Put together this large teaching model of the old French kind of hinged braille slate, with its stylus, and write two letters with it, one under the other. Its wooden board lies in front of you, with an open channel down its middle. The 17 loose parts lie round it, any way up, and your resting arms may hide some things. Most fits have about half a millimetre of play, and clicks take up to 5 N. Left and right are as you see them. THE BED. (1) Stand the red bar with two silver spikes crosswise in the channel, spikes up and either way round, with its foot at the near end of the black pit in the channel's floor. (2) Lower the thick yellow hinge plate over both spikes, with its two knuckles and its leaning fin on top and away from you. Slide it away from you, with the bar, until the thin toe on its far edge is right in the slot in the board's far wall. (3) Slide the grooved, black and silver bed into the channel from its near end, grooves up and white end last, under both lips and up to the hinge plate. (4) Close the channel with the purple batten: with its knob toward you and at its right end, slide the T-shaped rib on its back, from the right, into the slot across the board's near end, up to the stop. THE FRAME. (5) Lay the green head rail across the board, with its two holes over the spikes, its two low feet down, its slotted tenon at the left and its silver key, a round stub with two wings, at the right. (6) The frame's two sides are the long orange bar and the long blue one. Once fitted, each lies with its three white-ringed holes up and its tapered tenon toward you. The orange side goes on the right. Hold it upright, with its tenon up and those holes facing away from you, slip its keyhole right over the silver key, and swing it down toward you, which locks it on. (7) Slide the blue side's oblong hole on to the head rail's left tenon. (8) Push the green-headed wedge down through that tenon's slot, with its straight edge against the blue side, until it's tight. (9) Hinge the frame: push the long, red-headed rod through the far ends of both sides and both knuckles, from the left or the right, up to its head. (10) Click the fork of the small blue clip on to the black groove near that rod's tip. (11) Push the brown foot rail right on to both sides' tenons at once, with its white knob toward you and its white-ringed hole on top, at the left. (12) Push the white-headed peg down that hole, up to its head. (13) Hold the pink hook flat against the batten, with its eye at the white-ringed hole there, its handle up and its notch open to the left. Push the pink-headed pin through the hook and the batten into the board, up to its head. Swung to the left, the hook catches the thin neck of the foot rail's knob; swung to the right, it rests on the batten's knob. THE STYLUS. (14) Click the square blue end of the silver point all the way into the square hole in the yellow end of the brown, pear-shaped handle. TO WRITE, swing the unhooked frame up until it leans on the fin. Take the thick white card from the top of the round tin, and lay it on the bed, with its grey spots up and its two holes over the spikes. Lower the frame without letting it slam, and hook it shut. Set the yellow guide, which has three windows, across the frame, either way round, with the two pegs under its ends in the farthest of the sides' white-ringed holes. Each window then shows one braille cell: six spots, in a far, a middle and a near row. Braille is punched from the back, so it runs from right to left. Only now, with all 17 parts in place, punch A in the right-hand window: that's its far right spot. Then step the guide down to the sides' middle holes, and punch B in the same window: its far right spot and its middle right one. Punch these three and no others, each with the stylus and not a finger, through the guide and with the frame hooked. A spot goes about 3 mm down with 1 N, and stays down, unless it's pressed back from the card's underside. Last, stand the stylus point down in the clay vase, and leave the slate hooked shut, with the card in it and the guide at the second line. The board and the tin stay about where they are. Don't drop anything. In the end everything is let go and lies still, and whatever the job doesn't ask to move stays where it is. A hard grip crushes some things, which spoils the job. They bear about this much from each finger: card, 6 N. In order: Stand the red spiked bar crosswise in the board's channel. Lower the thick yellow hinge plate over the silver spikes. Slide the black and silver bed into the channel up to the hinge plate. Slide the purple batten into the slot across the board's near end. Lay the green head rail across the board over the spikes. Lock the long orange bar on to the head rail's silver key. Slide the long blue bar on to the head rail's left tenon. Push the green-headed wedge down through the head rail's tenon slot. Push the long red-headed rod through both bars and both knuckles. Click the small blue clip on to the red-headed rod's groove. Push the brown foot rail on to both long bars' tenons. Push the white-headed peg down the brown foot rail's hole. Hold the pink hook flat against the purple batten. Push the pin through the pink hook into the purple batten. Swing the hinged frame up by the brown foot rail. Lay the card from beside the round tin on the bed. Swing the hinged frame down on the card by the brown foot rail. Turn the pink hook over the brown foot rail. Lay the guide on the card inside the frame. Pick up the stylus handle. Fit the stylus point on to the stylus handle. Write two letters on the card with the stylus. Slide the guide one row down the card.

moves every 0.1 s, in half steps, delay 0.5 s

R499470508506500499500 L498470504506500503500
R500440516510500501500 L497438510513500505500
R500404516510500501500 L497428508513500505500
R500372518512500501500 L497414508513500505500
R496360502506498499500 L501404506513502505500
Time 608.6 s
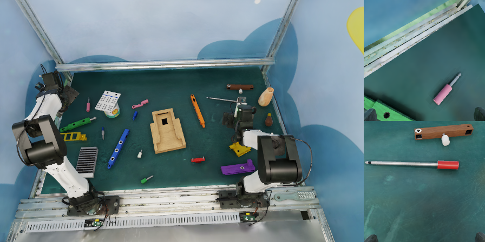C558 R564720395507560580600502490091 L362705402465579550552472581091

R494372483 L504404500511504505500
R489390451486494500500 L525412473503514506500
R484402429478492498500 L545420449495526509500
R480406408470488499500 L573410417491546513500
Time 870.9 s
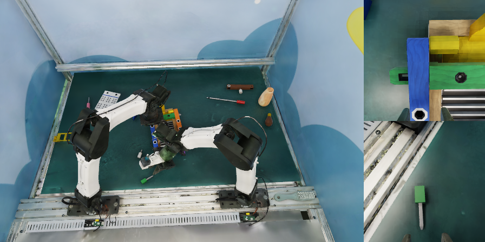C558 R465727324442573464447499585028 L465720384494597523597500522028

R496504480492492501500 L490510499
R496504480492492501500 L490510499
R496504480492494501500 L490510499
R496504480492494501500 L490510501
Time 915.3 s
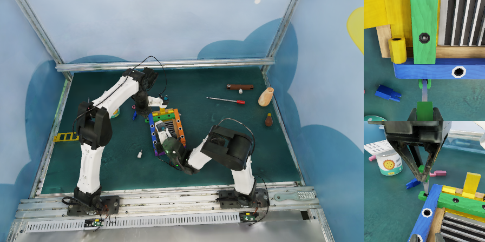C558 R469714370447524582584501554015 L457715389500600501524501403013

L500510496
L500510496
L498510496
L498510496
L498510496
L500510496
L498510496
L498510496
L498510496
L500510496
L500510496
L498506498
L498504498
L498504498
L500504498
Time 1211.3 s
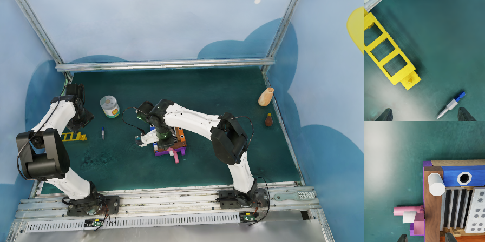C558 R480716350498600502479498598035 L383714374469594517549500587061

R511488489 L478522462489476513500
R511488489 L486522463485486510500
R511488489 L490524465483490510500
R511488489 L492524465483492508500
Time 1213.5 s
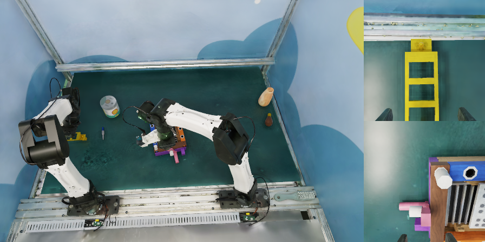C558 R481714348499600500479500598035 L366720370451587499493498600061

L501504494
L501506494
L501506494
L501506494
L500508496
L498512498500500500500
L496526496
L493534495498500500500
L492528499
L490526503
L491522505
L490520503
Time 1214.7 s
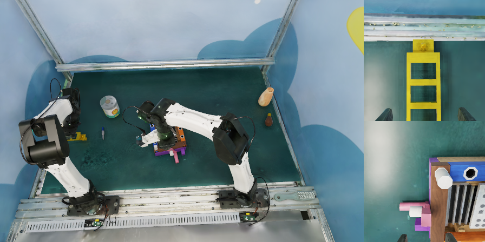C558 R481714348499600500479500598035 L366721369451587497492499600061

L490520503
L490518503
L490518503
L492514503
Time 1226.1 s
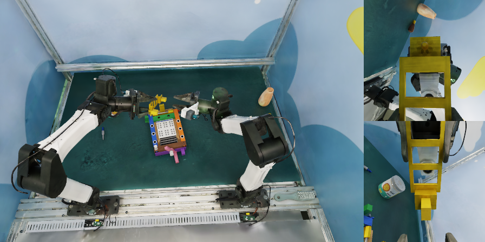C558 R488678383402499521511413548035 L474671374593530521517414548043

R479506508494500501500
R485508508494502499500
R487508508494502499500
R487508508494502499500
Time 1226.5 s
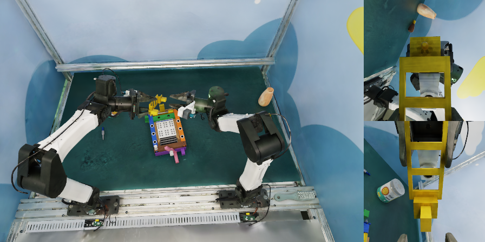C558 R484678383402498518510413548035 L474671374593530521517414549043

R487510508492502499500
R487514508492502499500
R489516505492502499500
R492514505492502499500
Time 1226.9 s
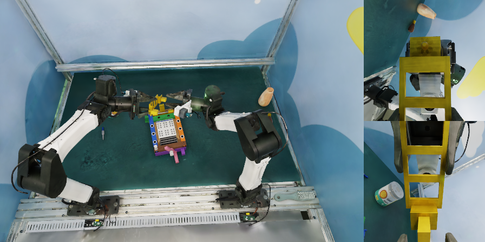C558 R480677384402498517510413547035 L474671374593530521517414549043

R496510504492502499500
R498508504494502499500
R500508504494500499500
R500508504492500499500
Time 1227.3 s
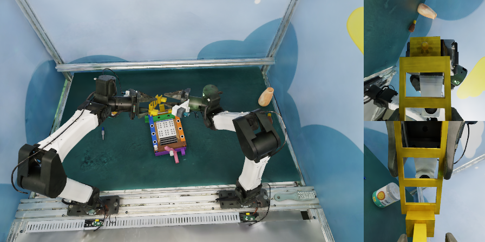C558 R478677384402497517511412547035 L474672374593531521517415549043

R500508504492500499500
R500510502492500499500
R500512502492500499500
R500512502492500499500
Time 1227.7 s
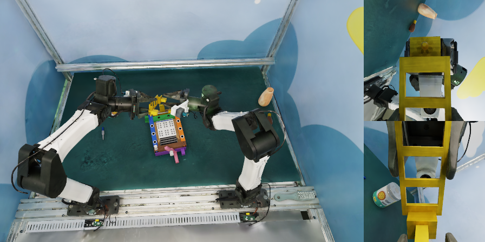C558 R478678384402497518511413547035 L474672373593531521517415549043

R500512502492500499500
R500512502492500499500
R500512502492500499500
R500510502494500499500
R500508502
R500506500
R500504500
hold
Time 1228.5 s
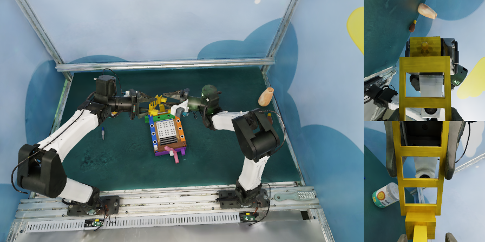C558 R478678385402497518511413548035 L474672373593531521517415549043

R500504500
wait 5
R500502500500500498492
R500500500500500500492
R500498500500500500484
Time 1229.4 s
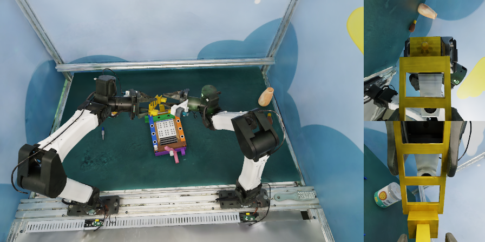C558 R478678385402498518511414549035 L474672373593531521517415549043

R500498500502500500484
R500498500502500500486
R500496500502500500490
R502496500502500500491
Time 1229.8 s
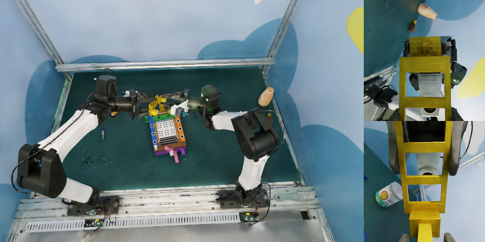C558 R478679385402499518510414550030 L474672374593531521517415549043

R502496500502500500495
R502496502502500500495
R502496500502500500495
R502496502
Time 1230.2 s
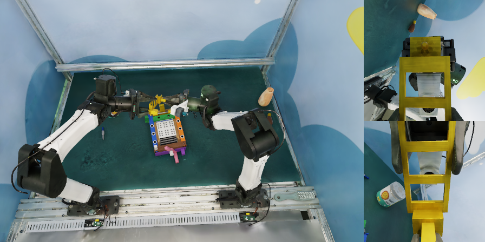C558 R478679385402499518510415551012 L474671374593531521517415549043

R502496502
R502496502
R502496502
R502496502
R502496502
R500496502
R500496502
R500496502
R502496502
R502496502
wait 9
L496502504500496502514
L493502511500494502512
L493502511500494502509
R500494498 L493502511500494502500
R500492498 L493502511
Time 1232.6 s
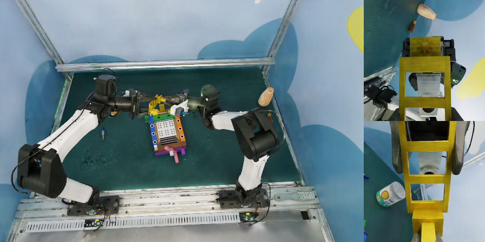C558 R477679385402499518510414551012 L473671374593531521517415549043

R500492498 L495502509
R500492500 L495502509
R500492500 L495502509
R502492500 L495502509
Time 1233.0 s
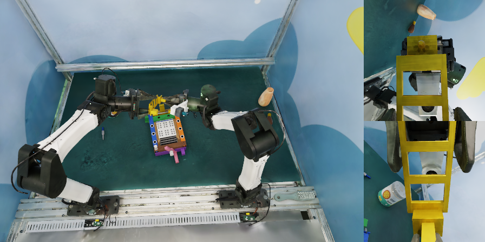C558 R477680385402500518509415552012 L473671374593531522517414549054

R502492500 L495502509
R494496505498502500490 L495502507
R489498511494504497490 L495500507
R481508530483512490490 L492490499500498498500
R477522543472518481490 L487480493504498498500
R474542551461522472490 L477478489
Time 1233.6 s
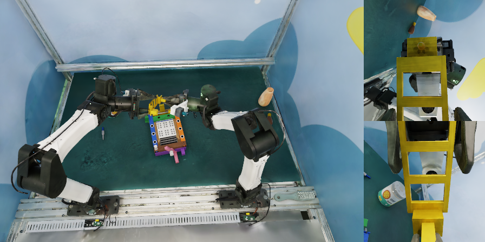C558 R477680385402500518509415552012 L473671374592531522517414548054

R477560561452528463490 L472482485
R487580560447534454490 L467492477496504500500
R496602557442536448490 L468498467492508501500
R511616547441540440490 L486508443491508509500
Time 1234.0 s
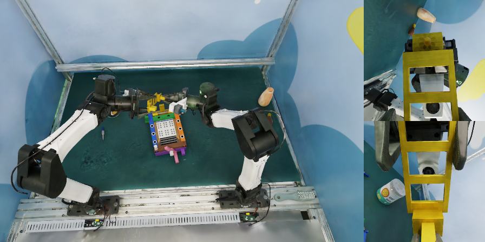C558 R476679388402503520509417554012 L472671375592531524517414548054

R522620534443536436490 L498512428494506517500
R534620512444532432490 L509540420502500536500
R537620492446526430490 L514576424506492554500
R543618467447520425490 L508618445510486571500
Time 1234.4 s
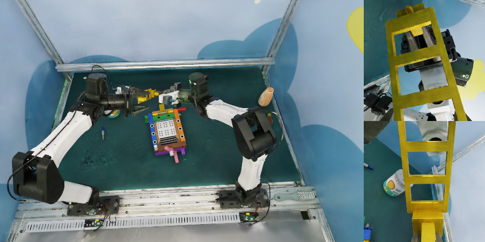C558 R470681394406522526502426567012 L467667375591530530514412544054

R551614456447516423490 L496642466515480583500
R566602444449510419490 L483650494524478590500
R576592437451508417490 L475648509532478593500
R585576428452502417490 L468628520543480596500
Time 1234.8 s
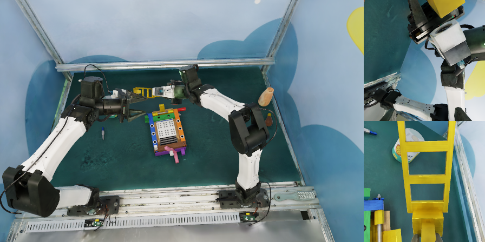C558 R472692403422553534498444583012 L466665366588536530523411540054

R590566420452498417490 L467614526549482595500
R586554422458496426490 L471598531557484596500
R580548425462494434490 L475584533561486596500
R562546439470494451490 L490566535567488593500
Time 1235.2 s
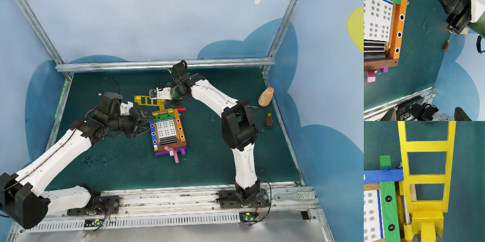C558 R477703400449582526490464593012 L470681357569561538552421532054

R541544455478494466490 L502552536572488589500
R526524467486496481490 L520542534569488577500
R517506474493496491490 L530534531566488567500
R511508475493496495490 L525522529552488549500
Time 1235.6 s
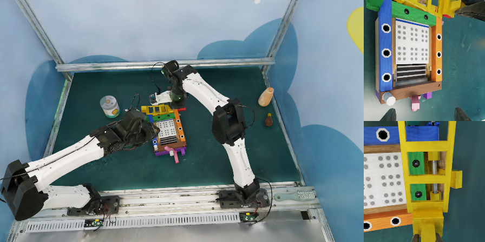C558 R487708394480597512483484597012 L470698356538575554582446517054

R511510475491496495490 L523506528542488532500
R509524475489496493490 L509488523528490519500
R508538477487496491490 L498488516520490514500
R508536477487496491490 L489496509511492513500
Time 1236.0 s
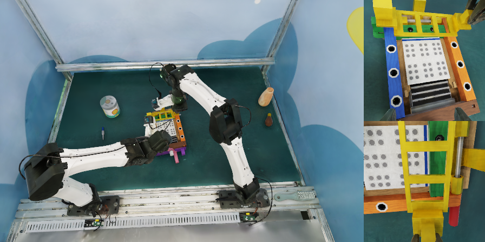C558 R492710391492599507480491598012 L476708358511565575598480503054

R508536477487496491490 L488502503508494513500
R508534479487496491490 L490506503506496513500
R508534477487496491490 L490506501505496511500
R508534477487496491490 L490508501505496511500
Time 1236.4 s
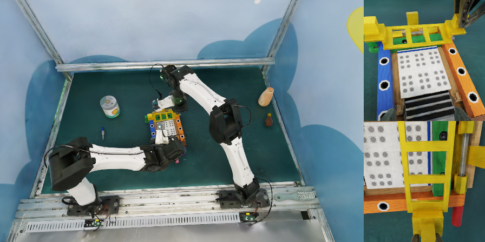C558 R493712390494600506480492598012 L481711360501553585600493503054

R508534477487496491490 L490508501505494511500
R508534477487496491490 L490508501505494511500
R508534477487496491490 L490508501505494511500
R506532479487496493490 L490510501503496512500
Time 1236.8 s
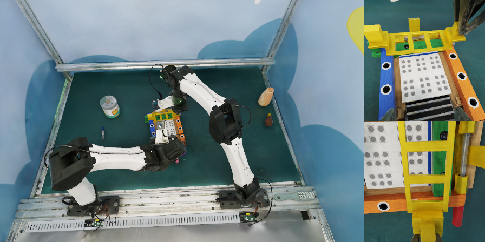C558 R493712390494600506480492598012 L481710361500551586600494503054

R506524483489498493490 L490510501503496512500
R505512487494498497490 L490510501503496512500
R503502492 L490510501503496512500
R501500492 L490510501503496512500
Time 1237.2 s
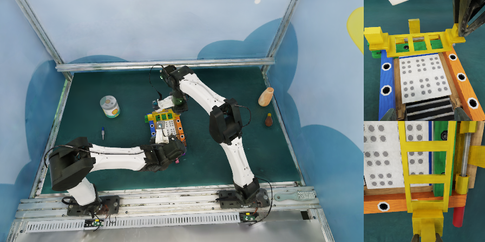C558 R493712390494600506480493598012 L481710361500551586600494503054

R501498494 L492510501503496512500
R501498494 L492508499503496510500
R501498494 L494506499503498508500
R501498494 L494502499503498506500
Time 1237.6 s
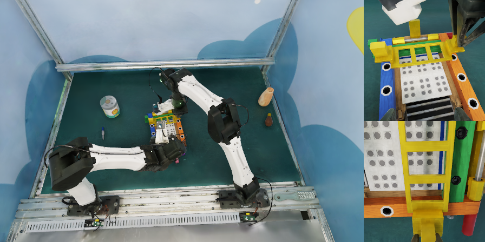C558 R493716388497600502479497598012 L481710361500551586600494504054

R501498494 L496502498501498506500
R501498494 L496504498
R501498494 L496504498
R499498494 L494504497
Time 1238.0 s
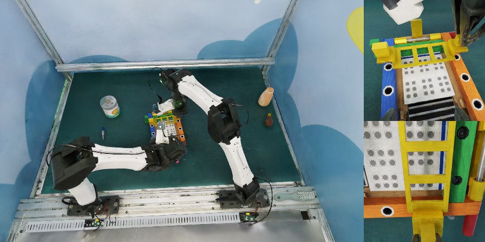C558 R494716388497600502478498598012 L480710361498550587600496504054

R500498496 L494506497
L494506497
L496506496
L496504496
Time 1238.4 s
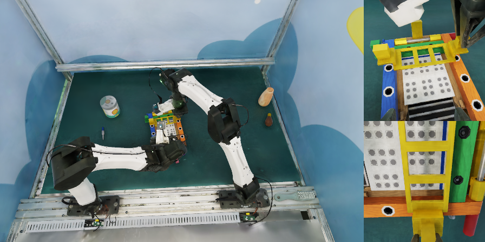C558 R494716388497600501478498598012 L480710361498549587600496505054

R500500496 L494504497
R497502494 L494504499
R497504494498500500490 L494506499
R496504496 L494506499
R496504498 L494506499
R496504500 L496504498
R494500505 L496506498
R493498507 L496504498
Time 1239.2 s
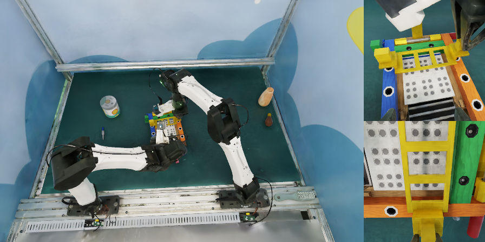C558 R494717387498600500478500598012 L480710361498550587600496505054

R492498505 L496504496
R492498505 L496504496
R492498505 L496502498
R493496507 L496504498
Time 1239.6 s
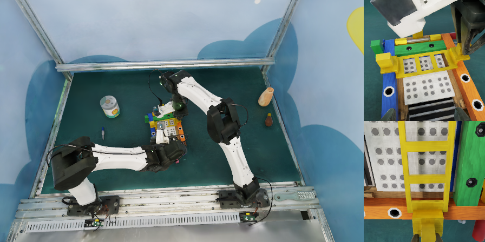C558 R494718386499600499478501597012 L480710361498549587600497505054

R493496507 L496504498
R492496505 L496504498
R492496505 L496504498
R492496505 L496502498
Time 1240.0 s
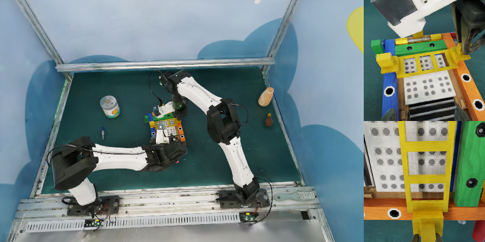C558 R494718386499600499478501597012 L480710361497549587600497505054

R495496507 L496502498
R493496507
R494496505
R494496505
R494496505
R494496505
R494496505
R494496505
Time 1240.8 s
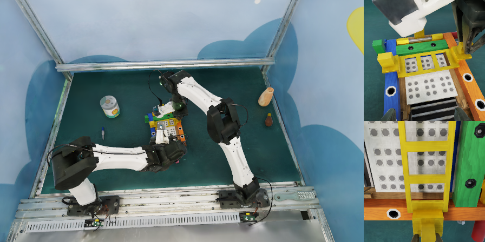C558 R494718386499600499478501597012 L480711361496549587600498505054

R494496505
R494496505
R496496502
R496496502
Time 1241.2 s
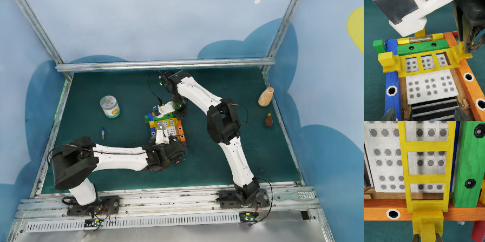C558 R494718386499600499478501597012 L479711361496549587600499505054

R498496502
hold
R498496500
R500498502
R502500504
R502500504500502500490
R504502504
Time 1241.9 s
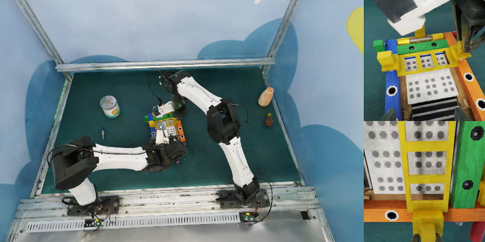C558 R494718387498600500478500597012 L479711361496549587600499505054

R504502504
R504502504
R504502504
R504502504
R504502504
R504502502
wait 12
R502500502500502500490
hold
hold
hold
hold
hold
hold
hold
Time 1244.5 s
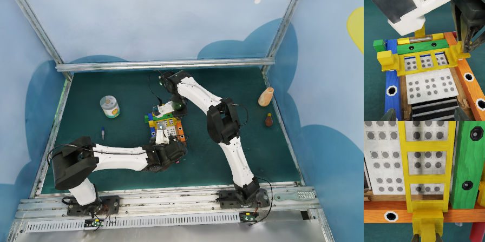C558 R494719387498600500478500598012 L479711361496549587600499505054

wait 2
R500502500
hold
R500506500
R500506500
R498508502
R498506502
R498504502
R500506502
R500504502
hold
